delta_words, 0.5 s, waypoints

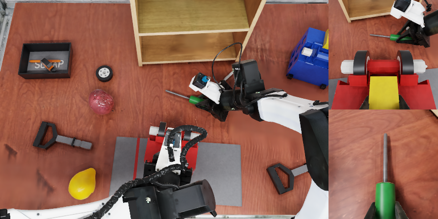R 111 837 362, -66 70 26, 38 2 92, 22. L 19 708 175, 13 61 78, 99 0 -16, 30. Camera 855, 0 93 37, 100 0 0

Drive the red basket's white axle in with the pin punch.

R right 46 up 59 near 19 tipaway 3 ccw 6 tipleft 3 close 22 L right 0 tipaway 0 close 30
